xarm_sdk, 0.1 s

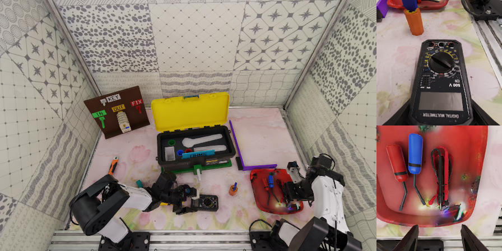R 153 -391 90, 10 -1 -99, 0 -100 1, 56. L 144 20 30, -4 -84 -54, -100 4 1, 65. Camera -107 29 895, 62 2 -78, 0 -100 -2
right.set_servo_cartesian([152.6, -390.6, 90.1, 179.6, -5.7, 0.3])
right.set_gripper_position(513)
left.set_servo_cartesian([144.2, 19.8, 30.4, 179.0, -57.4, -91.4])
left.set_gripper_position(601)

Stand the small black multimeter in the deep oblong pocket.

right.set_servo_cartesian([152.5, -390.6, 89.9, 179.6, -5.7, 0.3])
right.set_gripper_position(514)
left.set_servo_cartesian([152.5, 17.5, 74.1, 171.7, -58.5, -82.0])
left.set_gripper_position(227)
